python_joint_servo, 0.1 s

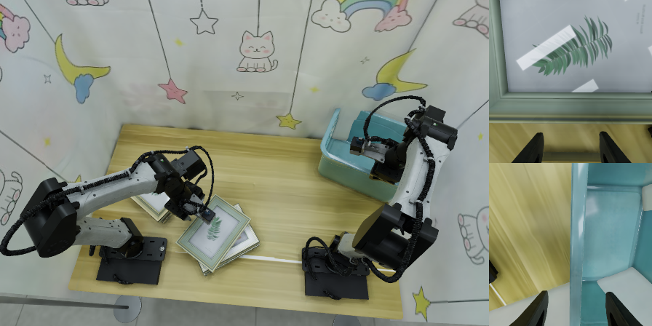R joints -27 79 77 -82 -11 -95, 230 -391 206, 18 11 -98, 92 -37 13, 54. L joints -46 74 43 -55 16 75, 110 130 79, -14 -24 -96, -85 52 -1, 49. Camera -162 -40 955, 46 3 -89, 7 -100 1
right.servo_j([-0.467, 1.370, 1.348, -1.430, -0.184, -1.654])
right.gripper.move(0.054)
left.servo_j([-0.803, 1.283, 0.756, -0.967, 0.277, 1.313])
left.gripper.move(0.049)

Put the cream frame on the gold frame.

left.servo_j([-0.847, 1.359, 0.934, -1.093, 0.291, 1.265])
left.gripper.move(0.050)
